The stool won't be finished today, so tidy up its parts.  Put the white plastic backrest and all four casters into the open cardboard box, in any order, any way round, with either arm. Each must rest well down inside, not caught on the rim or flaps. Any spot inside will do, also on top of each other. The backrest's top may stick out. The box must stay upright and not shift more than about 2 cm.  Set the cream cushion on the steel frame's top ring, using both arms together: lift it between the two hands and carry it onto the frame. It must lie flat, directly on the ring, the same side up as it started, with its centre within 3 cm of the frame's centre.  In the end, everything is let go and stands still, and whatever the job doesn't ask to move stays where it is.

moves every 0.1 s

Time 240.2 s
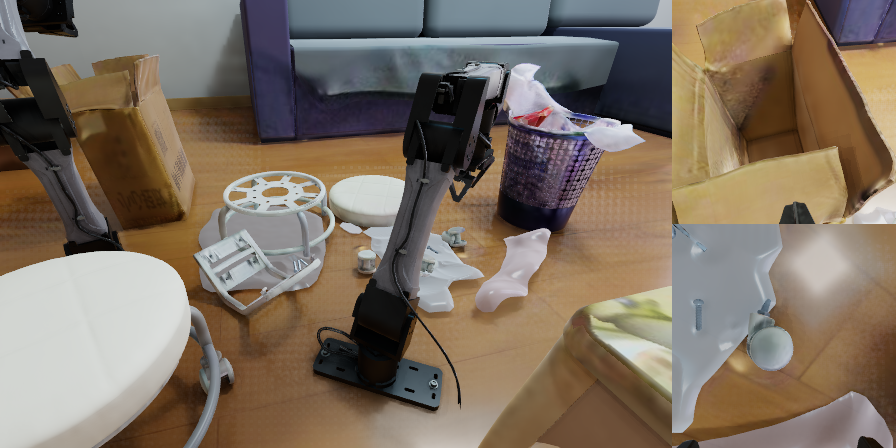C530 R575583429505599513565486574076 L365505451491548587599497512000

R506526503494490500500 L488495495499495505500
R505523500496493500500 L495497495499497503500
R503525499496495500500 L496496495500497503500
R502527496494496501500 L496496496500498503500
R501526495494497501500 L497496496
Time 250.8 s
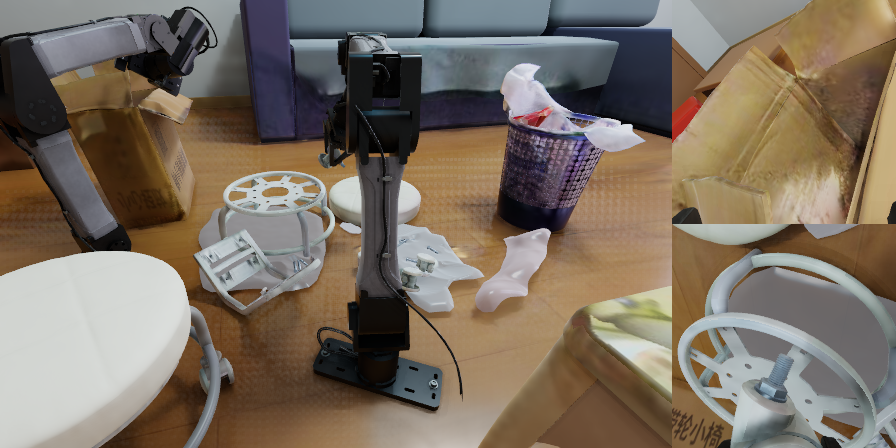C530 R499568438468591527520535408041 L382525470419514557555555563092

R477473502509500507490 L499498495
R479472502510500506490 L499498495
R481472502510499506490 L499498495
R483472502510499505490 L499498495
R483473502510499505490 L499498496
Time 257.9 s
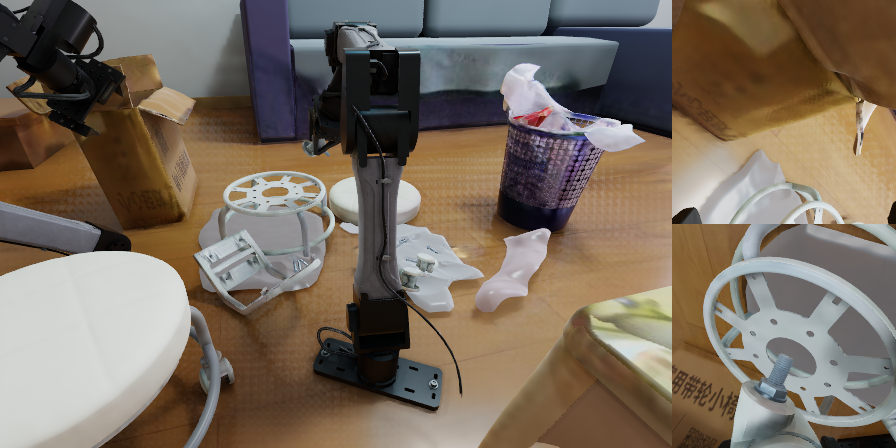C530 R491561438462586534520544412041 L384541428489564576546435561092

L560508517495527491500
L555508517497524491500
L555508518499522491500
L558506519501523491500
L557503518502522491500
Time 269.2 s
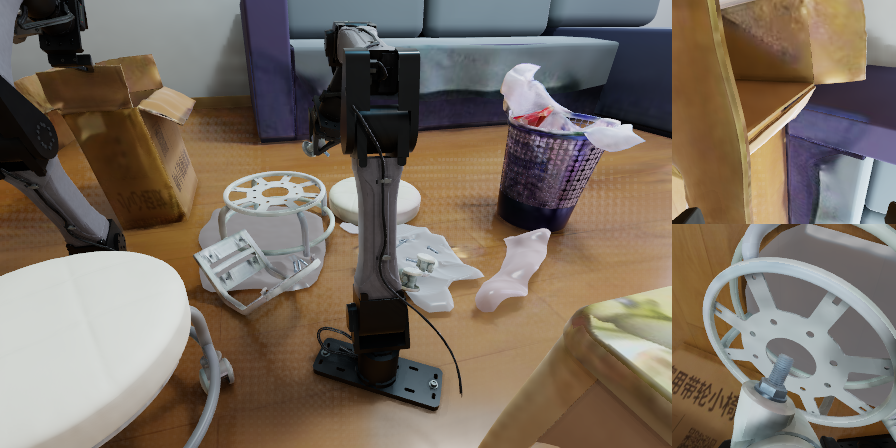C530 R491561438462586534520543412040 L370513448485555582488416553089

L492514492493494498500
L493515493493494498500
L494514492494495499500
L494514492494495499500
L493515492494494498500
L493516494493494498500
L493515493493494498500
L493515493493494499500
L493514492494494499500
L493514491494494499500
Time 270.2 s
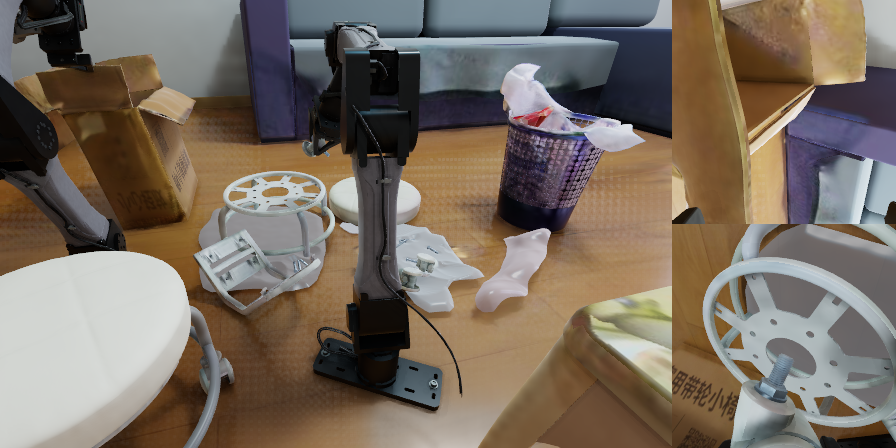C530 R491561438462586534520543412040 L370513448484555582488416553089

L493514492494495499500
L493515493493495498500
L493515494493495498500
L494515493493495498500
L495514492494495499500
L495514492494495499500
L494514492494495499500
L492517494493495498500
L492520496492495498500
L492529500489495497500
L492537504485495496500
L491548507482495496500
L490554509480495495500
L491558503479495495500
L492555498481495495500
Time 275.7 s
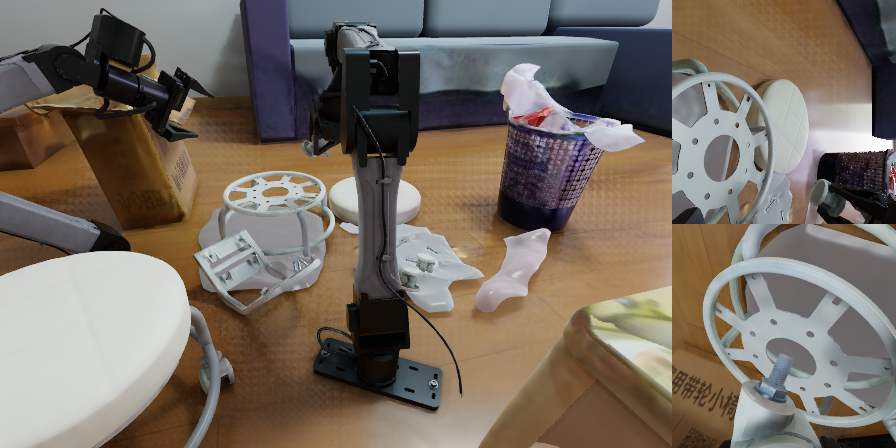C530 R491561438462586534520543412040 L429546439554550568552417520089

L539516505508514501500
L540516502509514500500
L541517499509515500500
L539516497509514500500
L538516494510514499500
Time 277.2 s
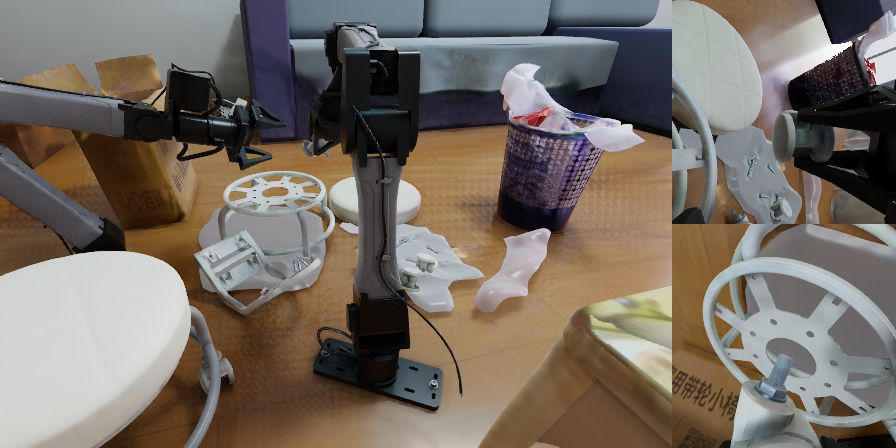C530 R491561438462586534520543412040 L468558434581533548549416474089

L508516502
L506515502
L504514501500501502500
L504513501
L505513502
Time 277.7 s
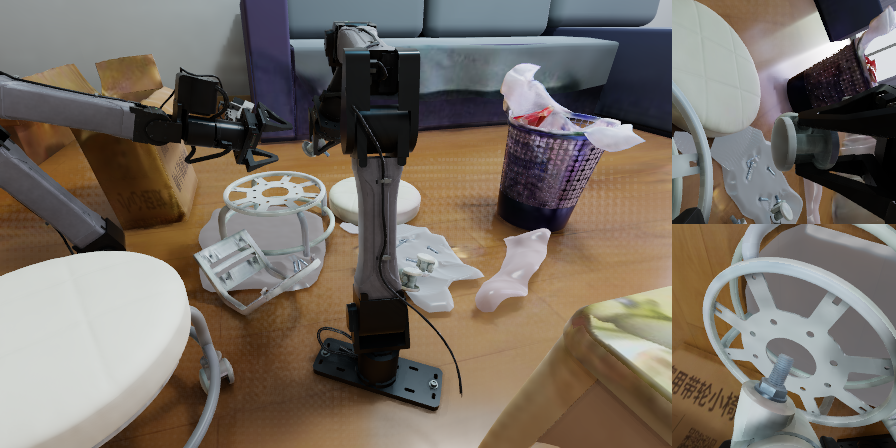C530 R491561438462586534520543412040 L471559435582532547548417473089

L503513501
L501511500
L499509499
L499508499
L499509499
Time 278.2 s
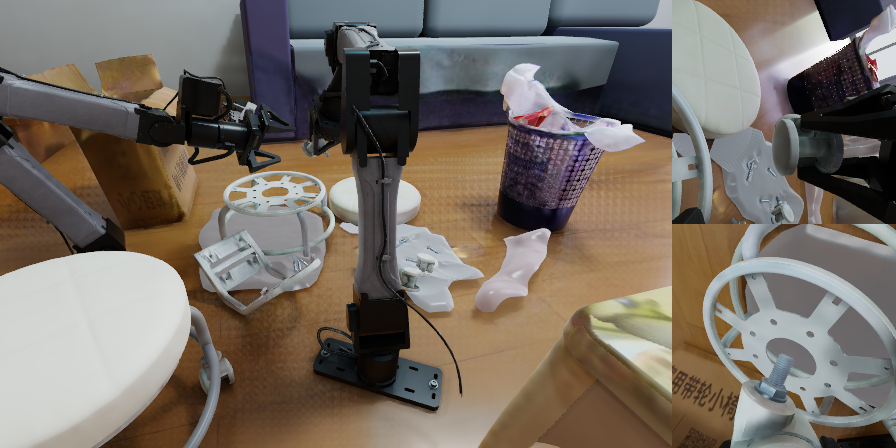C530 R491561438462586534520543412040 L472560435582532547548417473089

L498509499
L498510499
L498510499
L498510499
L498510499
L498510499
L498510499
L498510499
L499508499
L499503500
L500502500
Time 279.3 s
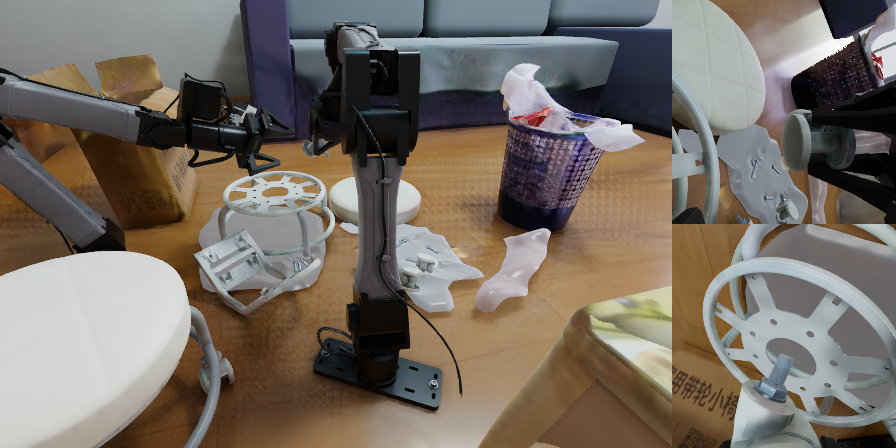C530 R491561438462586534520543412040 L471562435582533547549417473089

hold
R498499499
R496499498500499500490
R487497495500496500490
R479496493500494500490
R482496494500495500490
R484498492499495500490
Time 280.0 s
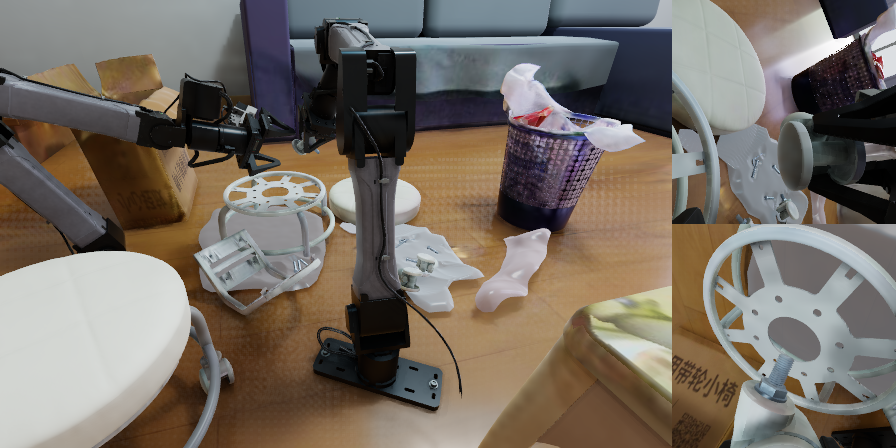C530 R485559437460585533525545414040 L471562435582534547549417473089

R487501492497496500490
R487502492497496500490
R488502493498496500490
R490504493497497500490
R492504494497497499490
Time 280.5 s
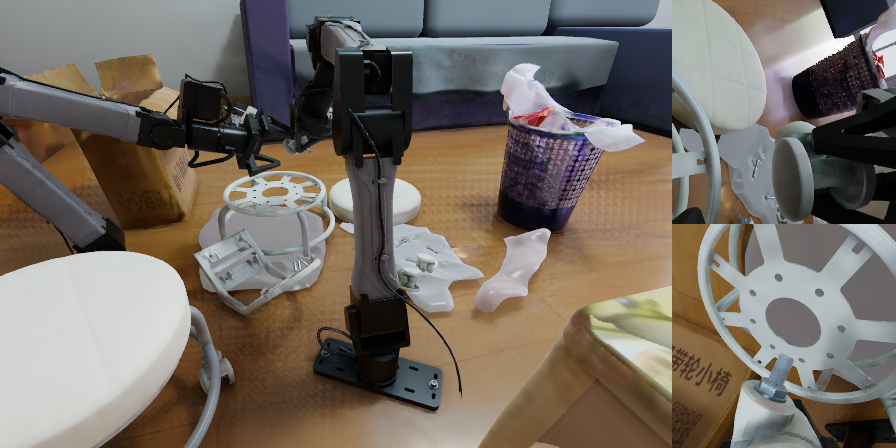C530 R481559435459585532529545416040 L471562435582534547549417473089

R491504493497497499490
R491504494498497500490
R493505494498497500490
R495505495498498500490
R495505495498498499490
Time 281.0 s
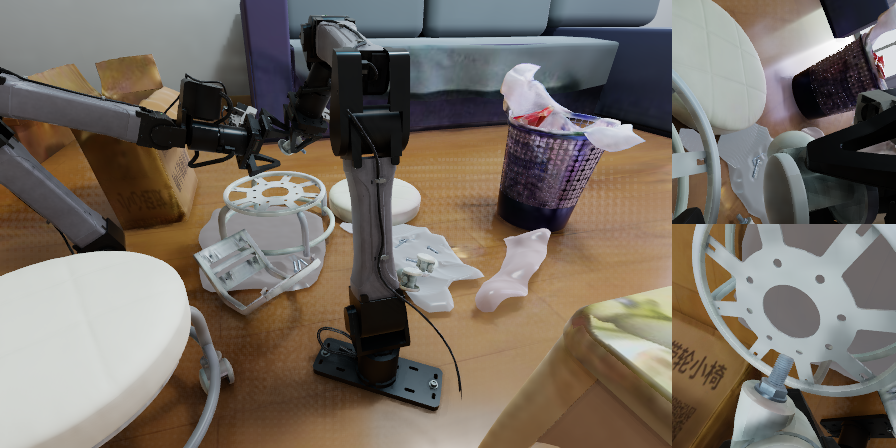C530 R478558434458586530531545416040 L471562435582534547549417473089

R496505496
R497505496
R499505497 L500499500500499500460
R500505498 L500500500500499500460
R500505497 L499500500500499500465
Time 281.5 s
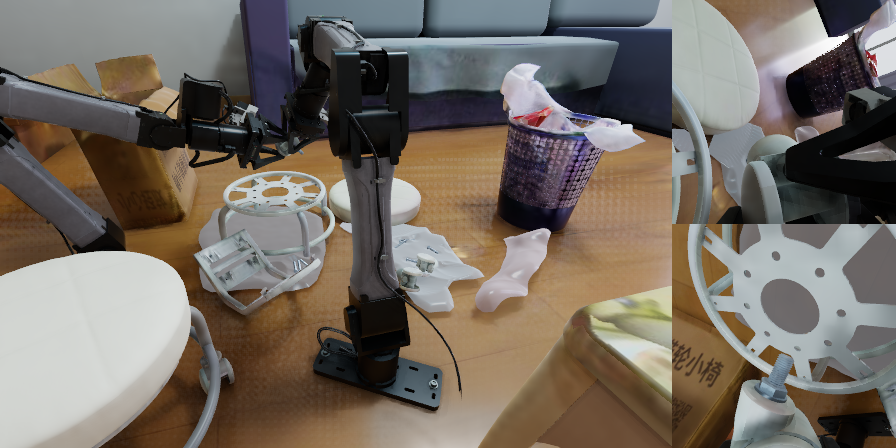C530 R477559434458586529532545416040 L472561434583532546548417472049

R501504498 L497504502499499502484
R501503498 L497505503499498502487
R501503498 L497505503499498502487
R501504498 L497505503499498502487
R501503498 L497505503
R501503498 L497505503
R501503498 L497505502
R501503498 L497505502
R501503498 L497505502
R501503498 L497504502
R501503498 L497504502
R501503498 L497505502
R501503498 L497504502
R501503498 L497504502
R501503498 L497504502
R501503499 L497504502
R501503499 L497505502
R501502499 L497505502
R501502499 L497504502
R501502499 L497504502
R501502499 L497504502
R501502499 L497504502
R501502499 L497504502
R501502499 L497504502
R501502499 L497504502
R501502499 L498504501
R501502499 L498504501
L498503501
L498503501
R501501499499500500540 L498503501
R501501499499500500540 L498503501
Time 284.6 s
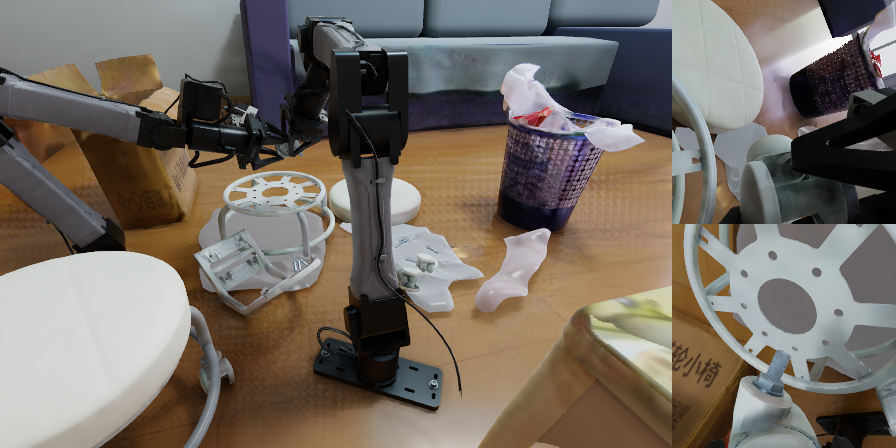C530 R477559433458586529532544416052 L472562434582533546549417473048

R501501500500500500540
R500500502501500500515 L502495500
R499500503501500501507 L503491499501502497490
R500500503 L503490499502502496490
R500499503 L504490499502502496490
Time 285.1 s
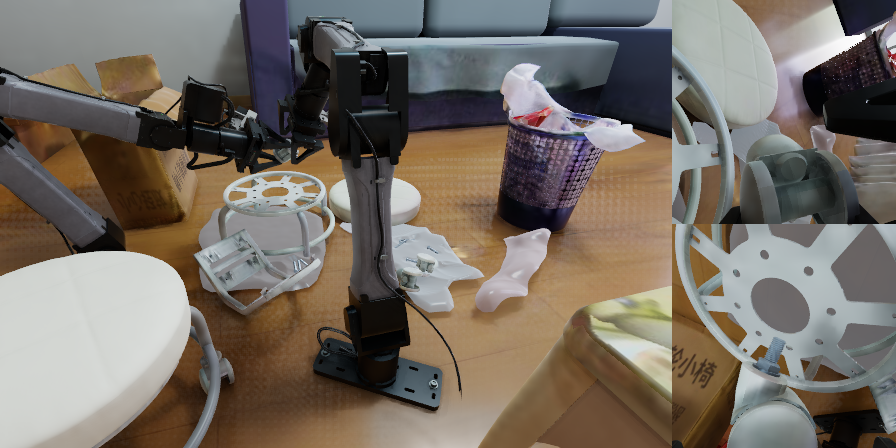C530 R477560432458587527533542415091 L471565434580538547553419476048

R499500503 L504489499502502496490
R498500503 L504488499502502496490
R499500503 L504488499502502496490
R502500505 L505488499502502495490
R506501507 L505487499502502495490
R517503513 L504486498502502495490
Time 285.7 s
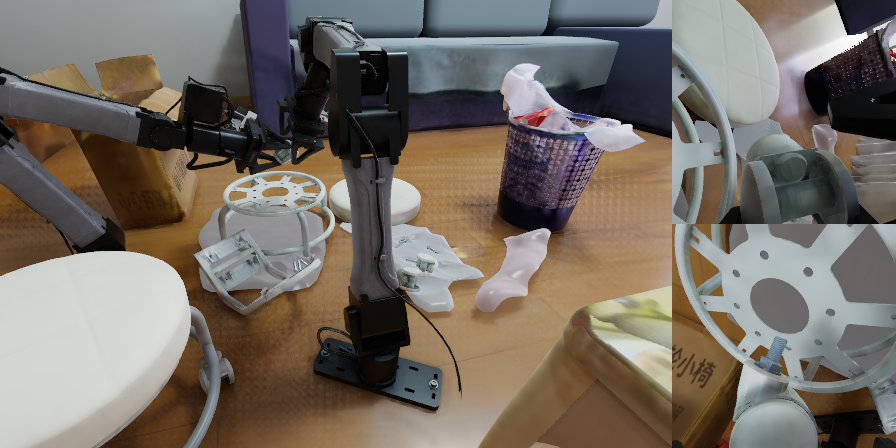C530 R477560433458587527534542416091 L471566434579538547553419476048

R529505520 L503485498502502495490
R525503519 L503484498502502495490
R527501518503498501500 L498480496503502495490
R527499515503496501500 L494475494503502495490
R524497514504496501500 L493472494503502494490
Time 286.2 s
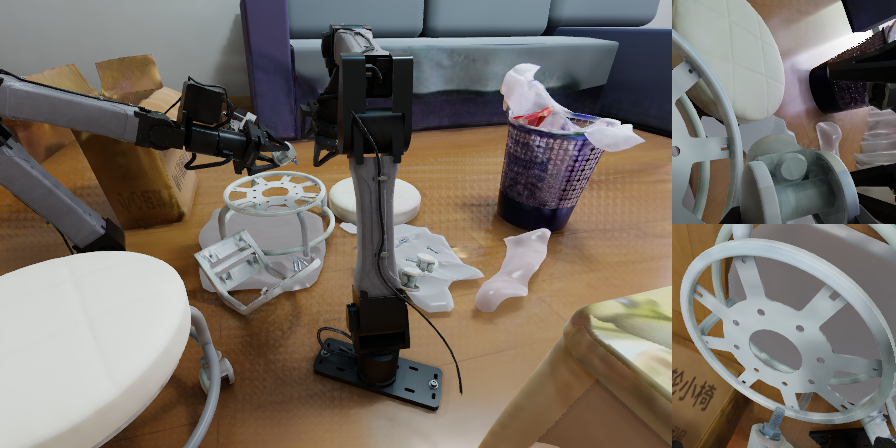C530 R490563438460588526533541415091 L469566434579540547555420477048

R527503508504494498500 L486465501506499494490
R527507499504490494500 L482460509507497495490
R522509491505487492500 L479457521510494497490
R520513486504486490500 L479453530512492498490
R518510483505486489500 L482451533513492498490
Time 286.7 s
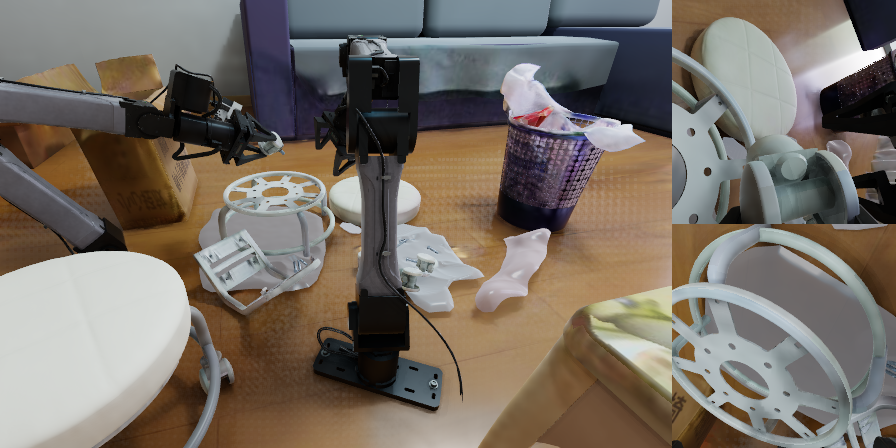C530 R498570437463591520546537419091 L461561441573541555560423478048

R518500483508486488500 L481453534514492499490
R519494484510486488500 L481457535514492501490
R520494484510486488500 L481460536513491502490
R517495489508490490500 L488465527511494501490
R517498489507490490485 L486465525511494501490
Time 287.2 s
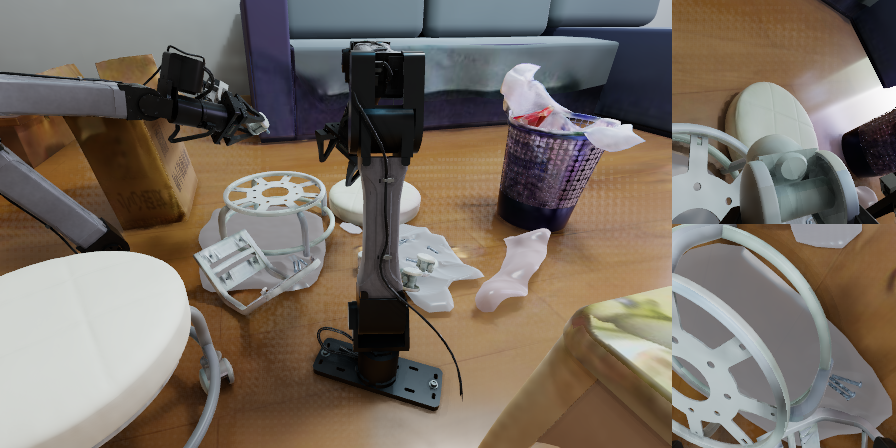C530 R503573430471594517563532430088 L452554454562539568567429480048

R518500488507489490484 L482463527511494502490
R519501485507488489492 L477460533512492502490
R517496490507491491500 L484463526511494501490
R516496492508490491500 L483464524511494502490
R517498490507489491500 L480465525511494503490
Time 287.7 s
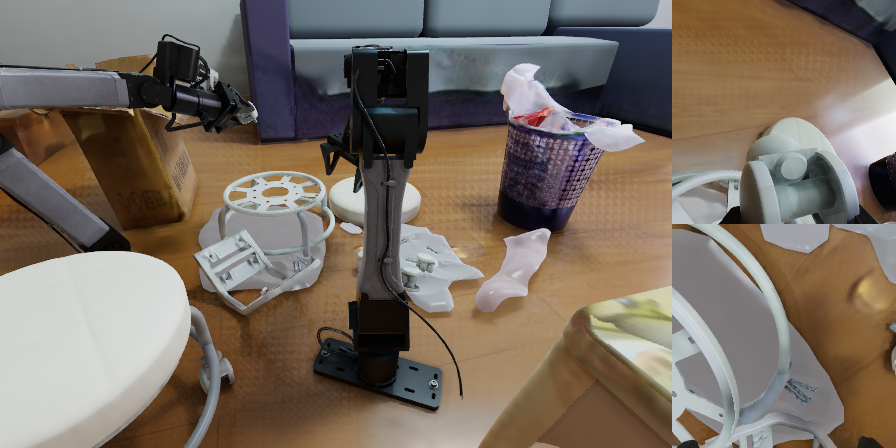C530 R507577424478597513576525440077 L444550464551539577575435484048

R519502485506488490500 L473461531512491504490
R516498491507491492500 L479463524511494502490
R516498491507490491500 L479464521511494503490
R516499490507489491500 L476464522511494504490
R518502486506487490500 L470462526511492505490
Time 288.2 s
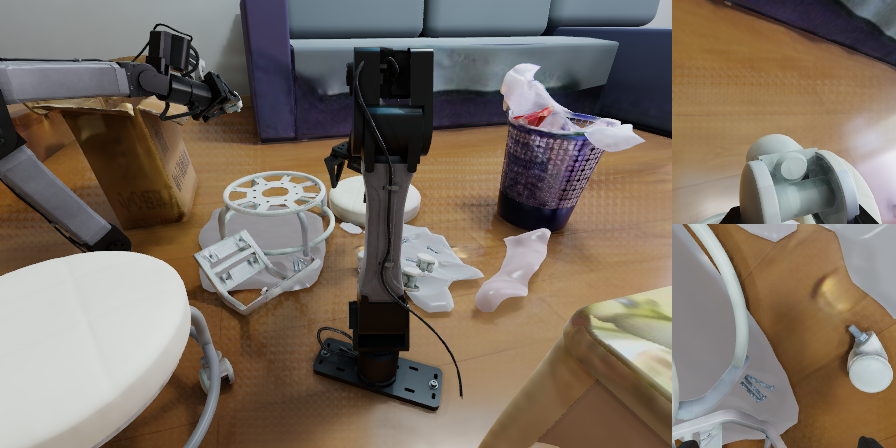C530 R510580419484598509585519450077 L434546473539538584581442489048

R516499491506490492500 L478464521510494503490
R516499491506489492500 L477465519510494504490
R516501490506489491500 L474465519510494505490
R518504485505487490500 L466463523510492506490
R515500490505490492500 L474465518510494504490
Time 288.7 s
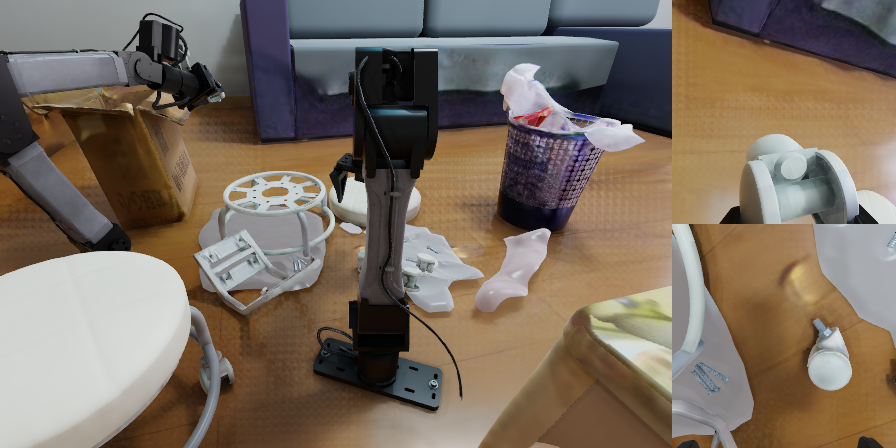C530 R514584411491599505593510465077 L420540482523537590587451498048

R515501492505490492500 L475466515509494505490
R515503491504489492500 L472467515508494506490
R517507486503488492500 L464464519509492507490
R515503490504491493500 L472467515509494505490
R513506495505493494500 L472468513508494506490
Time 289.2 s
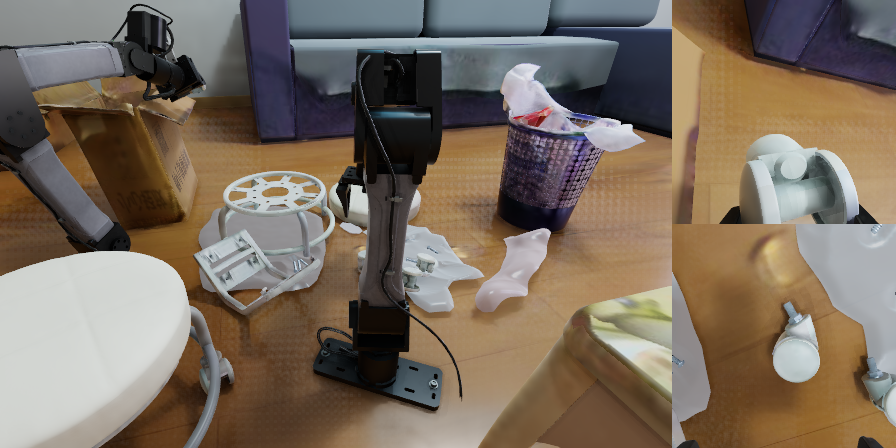C530 R517587405497600502598503478077 L407537488509537593591459507048

R510511499506495495500 L470469512507494507490
R509517499506496495500 L462466515507492508490
R509512502506497496500 L470468511507494507490
R508510506507499497500 L471470510506495507490
R507511509508500497500 L468472509505495508490
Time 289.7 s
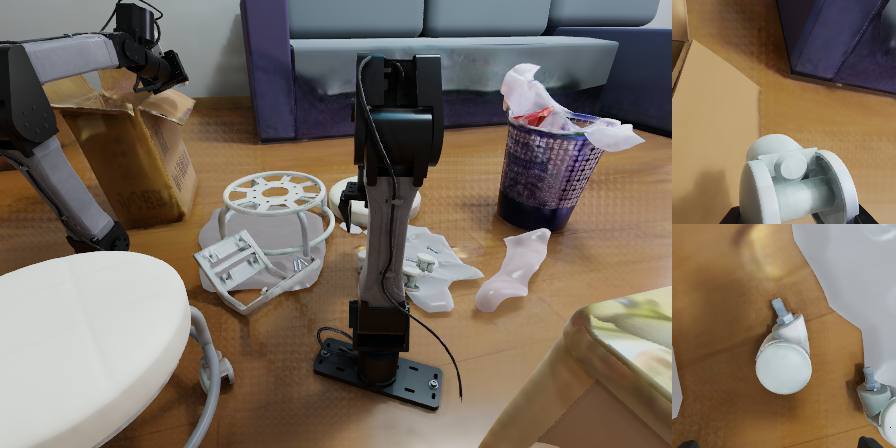C530 R518595403499600500599501484077 L394534492495537593593469518048

R506516508507501498500 L460471511505493509490
R506511508507501498500 L471473508506495507490
R506505509508501498500 L471476507504495507490
R506502509507501498500 L468477506503495508490
R505501507506501498500 L458477508502493509490
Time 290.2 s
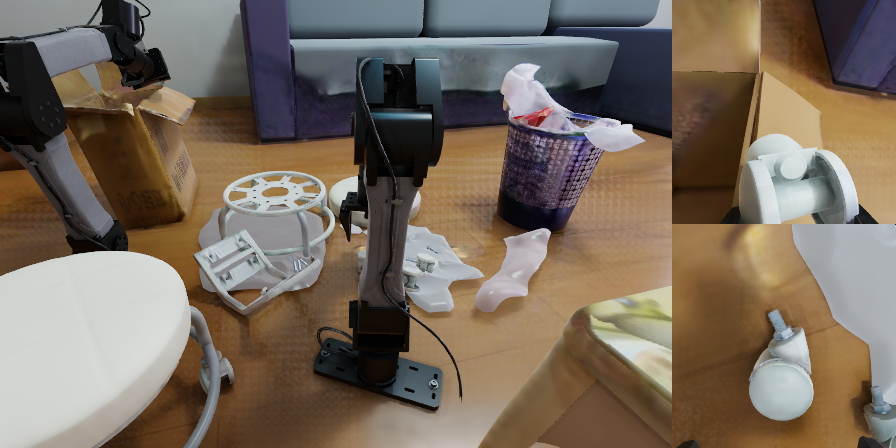C530 R519600403500600502599501485077 L379532495481539590594479529048

R505499507506502498500 L470477506503495507490
R505498506505502498500 L472483505501496507490
R505498505505502498500 L470487505499496508490
R505497505505502498500 L461490505498495508490
R505498504505502498500 L460498505495496508490
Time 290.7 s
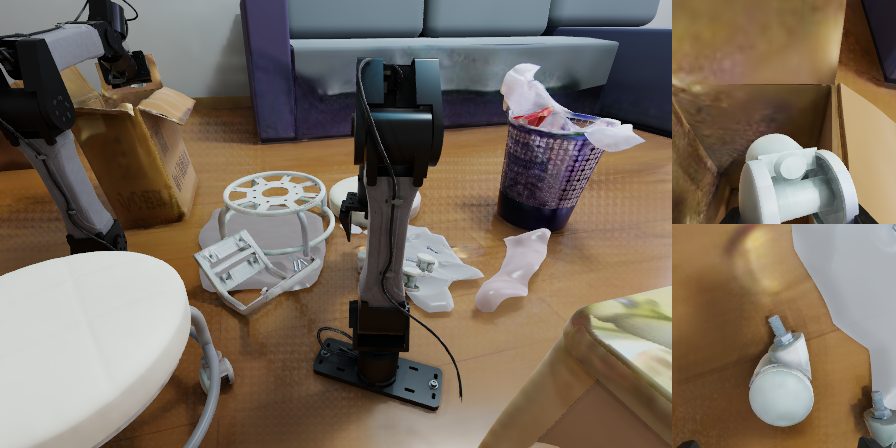C530 R519600404500600503599501485077 L364535496468545584591491539048

R505497504505502498500 L465505504493497507490
R505497504504502498500 L471507505492499505490
R505496505505502498500 L478513505490501503490
R505496504505502498500 L483518505490503501490
R505496505505502498500 L489518505491504499490
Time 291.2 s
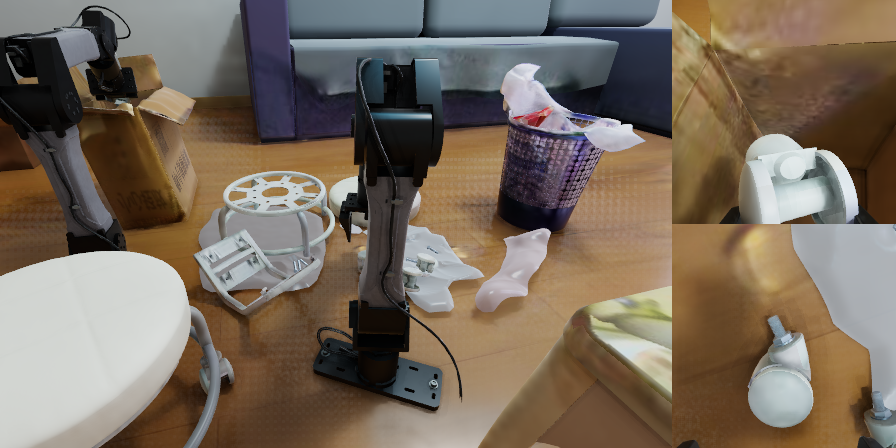C530 R519601404500600503599500485077 L351547496461559571589505545048

R505496504505502498500 L497522504490506497490
R505496504505502498500 L502525505490507495490
R505496504505502498500 L505521506492508494490
R505496504505502498500 L508523505492508493490
R505496504505502498500 L510526503491507492490
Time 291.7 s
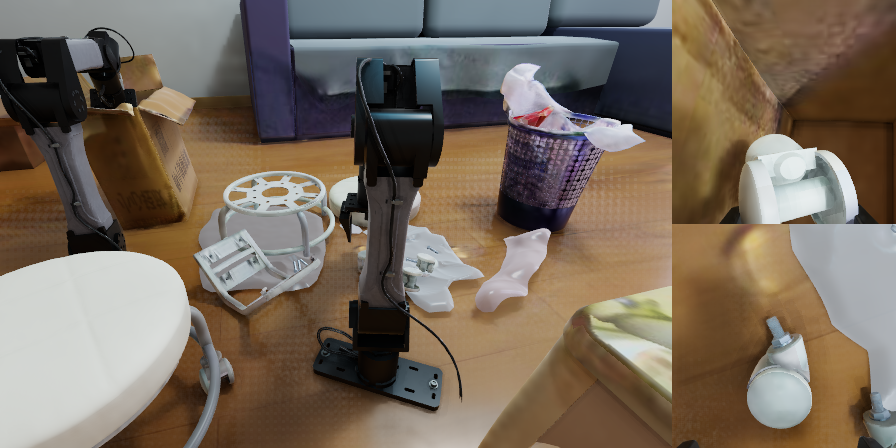C530 R519601404500600503599500485077 L349560494464572559590510542048

R504496504504502499500 L511524503492507492490
R503497504503501499500 L513528500491507490490
R502498503 L515531497489507489490
R501499502 L514530496490506490490
L516535493488506489490
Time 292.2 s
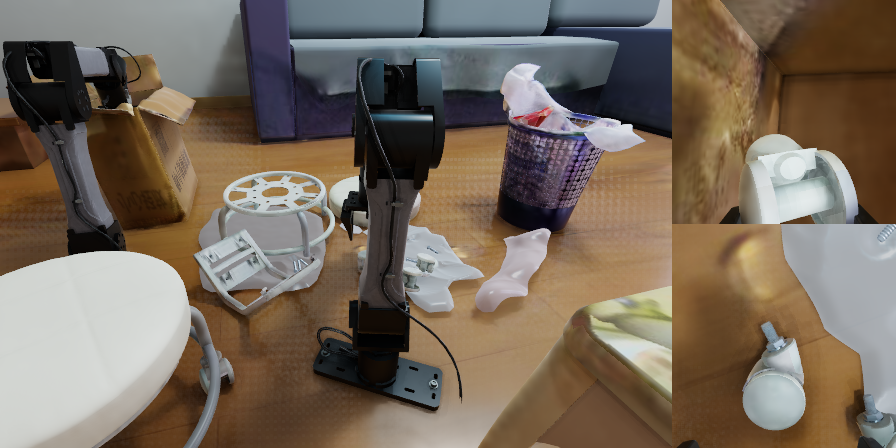C530 R520600404502600506599499484077 L352574491473585546593511536048

L517538489486505489490
L517536489487505489490
L518538485485505488490
L520538481484505488490
L519532483486504489490
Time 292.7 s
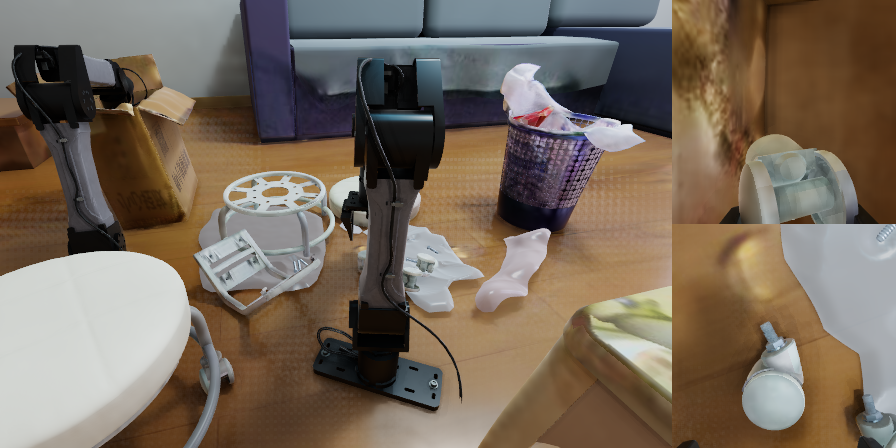C530 R520600404502600506599499484077 L355586486479593530594511531048

L520533478484504488490
L520531477483503488490
L520528478484503488490
L520526478485502489490
L519522478487502490490
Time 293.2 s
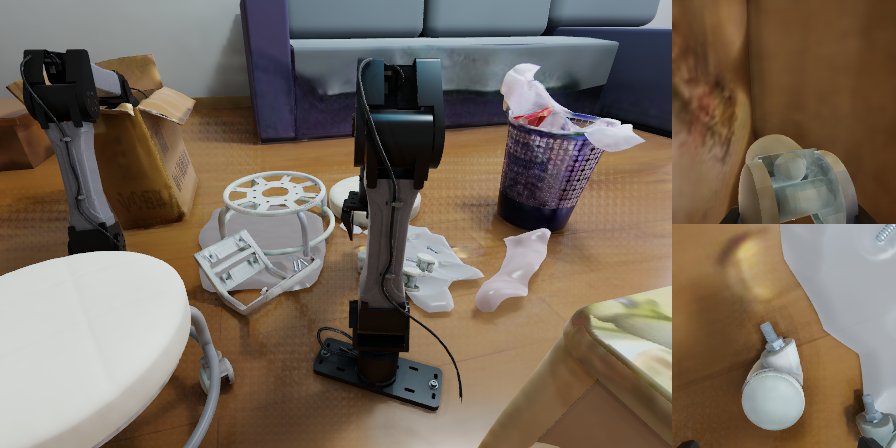C530 R520600404502600506599499484077 L357597478486598512595510528048

L519519480488502490490
L518516484490502490490
L517514488492502491490
L517513489493502491490
L516512490494501492490
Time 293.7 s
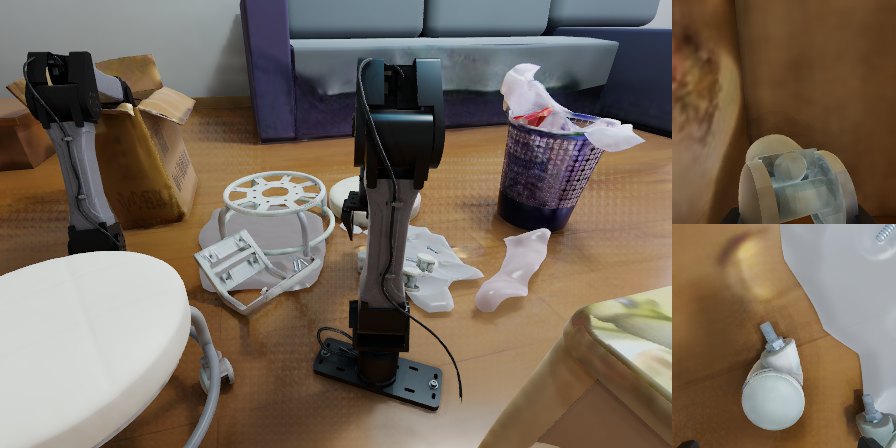C530 R520600404502600506599499484077 L359602473489599502596510527048

L516512491494501492490
L516512491494501492490
L516511492494501492490
L516510493495501492490
L515509494496501492490
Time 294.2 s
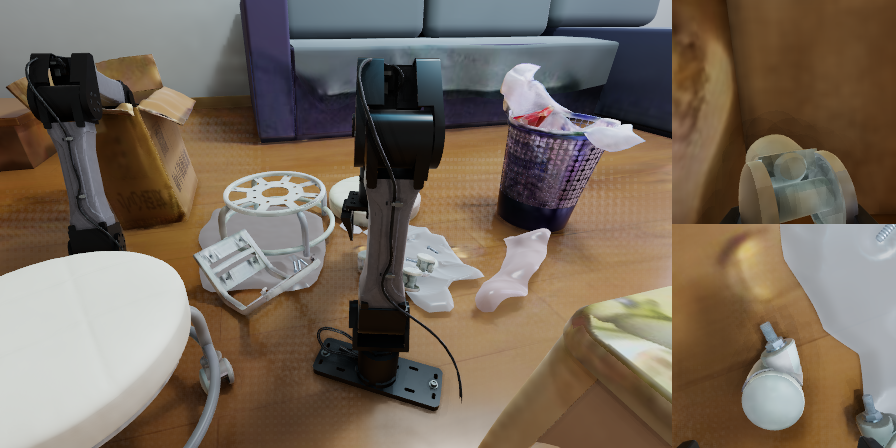C530 R520600404502600506599499484077 L360604471490599498596510526048

L515507495497501492490
L514506496497501493490
L514505497498501493490
L513505497498501493490
L513505497498501493514
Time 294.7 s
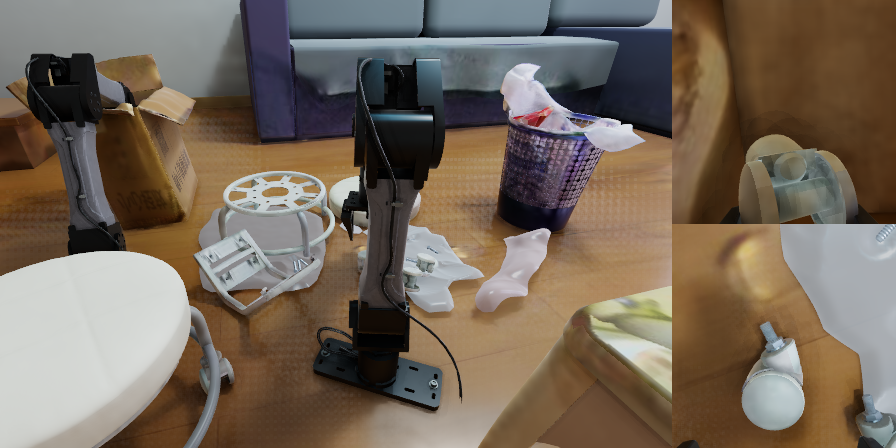C530 R520600404502600506599499484077 L360605470490599497596510526048

L513504498498501493514
L513503499498501493511
L513503499498501493500
L513503498498501493500
L513503499498501493500
